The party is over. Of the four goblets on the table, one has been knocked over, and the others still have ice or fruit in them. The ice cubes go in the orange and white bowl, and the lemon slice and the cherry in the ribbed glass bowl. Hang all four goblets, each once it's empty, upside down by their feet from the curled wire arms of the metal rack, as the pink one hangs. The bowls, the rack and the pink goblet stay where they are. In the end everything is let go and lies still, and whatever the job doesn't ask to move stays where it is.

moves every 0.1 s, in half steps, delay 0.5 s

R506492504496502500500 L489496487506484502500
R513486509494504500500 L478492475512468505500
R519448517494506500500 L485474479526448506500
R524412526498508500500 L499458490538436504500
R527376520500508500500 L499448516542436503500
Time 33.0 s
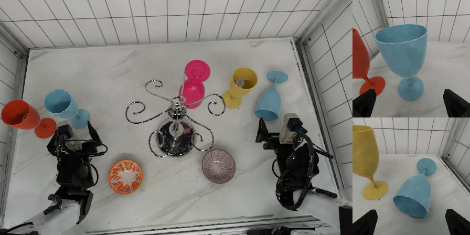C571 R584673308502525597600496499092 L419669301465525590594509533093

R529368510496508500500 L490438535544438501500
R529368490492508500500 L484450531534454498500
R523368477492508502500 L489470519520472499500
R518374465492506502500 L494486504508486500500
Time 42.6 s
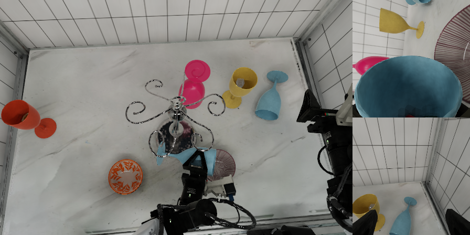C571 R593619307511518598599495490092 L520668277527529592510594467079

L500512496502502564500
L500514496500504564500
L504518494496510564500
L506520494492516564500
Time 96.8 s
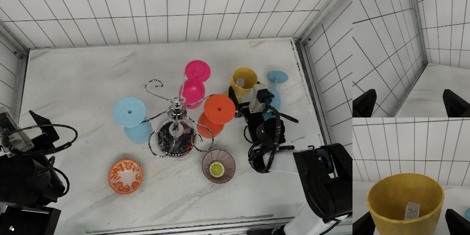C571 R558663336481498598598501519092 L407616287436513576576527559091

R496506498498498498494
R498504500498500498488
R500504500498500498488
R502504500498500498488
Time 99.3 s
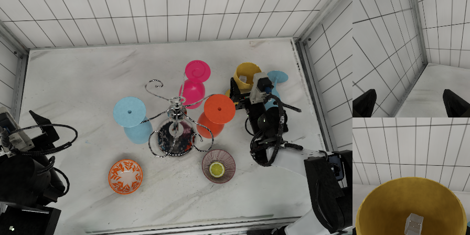C571 R556657340480501598598500520080 L407616287436513576576527559091

R498480500506500502500
R500484500
R500488500
R502490500
R502490500
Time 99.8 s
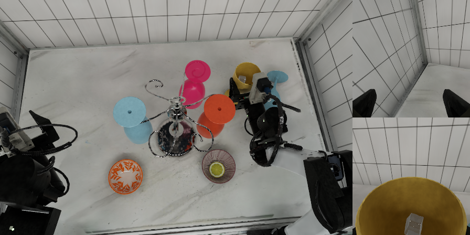C571 R556657340480500598598500520080 L407616287436513576576527559091

R502492500
R502494500
R502494500
R502494500
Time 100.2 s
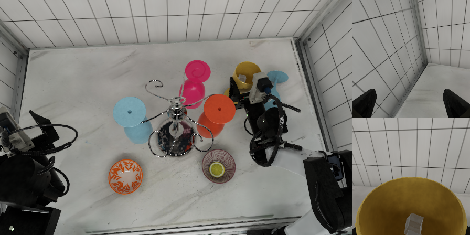C571 R556656340480499598598500520080 L407616287436513576576527559092

R502494500
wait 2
R500504500
R500504500
R500504500
R500504500
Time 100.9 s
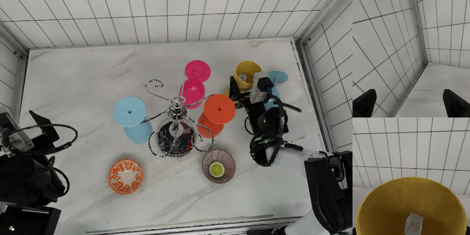C571 R556654340480498598598500520080 L407616287436513576576527559091

R500504500
R500504500
R519488489504514504500
R537470478507526510500
R555450451513546519500
R567440426517560525500
R573446388512572527500
R581456361509580525500
R570488342493578510500
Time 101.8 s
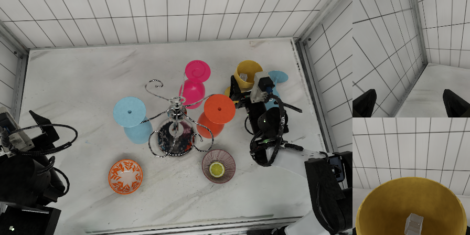C571 R557653340483497598598501518080 L407616287436513576576527559092

R554514337478572495500
R512534344463550476500
R475546356453530457500
R441546376453506443500
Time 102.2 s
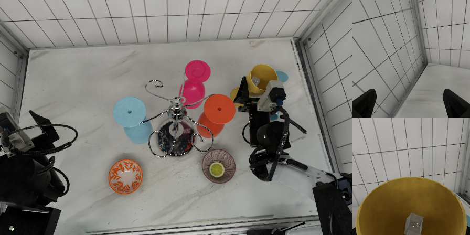C571 R563643328509489599599511493080 L407616287436513576576527559092

R424550393454488433500
R411546410458476425500
R403536422465466424500
R390550435469454414500
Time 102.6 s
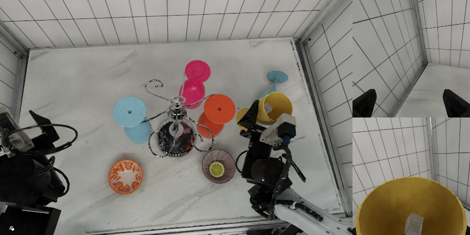C571 R563636302533491594594516468080 L407616287436513576576527559092

R379562443472446408500
R376576456474442406500
R370582466474440406500
R371570476479444421500
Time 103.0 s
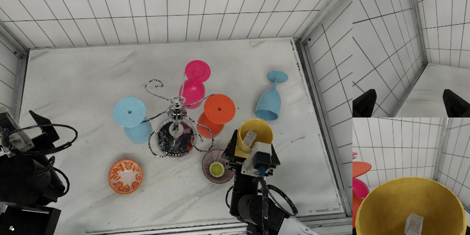C571 R547636284520499598598492480080 L407616287436513576576527559092

R373554480482448439500
R377536478484452459500
R379524479486456471500
R375534474483454477500
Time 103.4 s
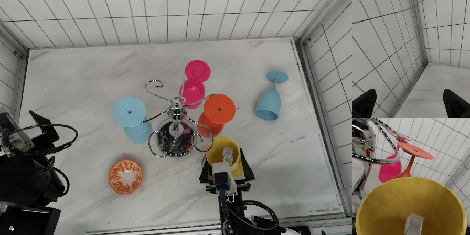C571 R529641275494507600590458508080 L407616287436513576576527559092

R372548470479454477500
R375590476474452462500
R383624483469452450500
R409648488474458430500
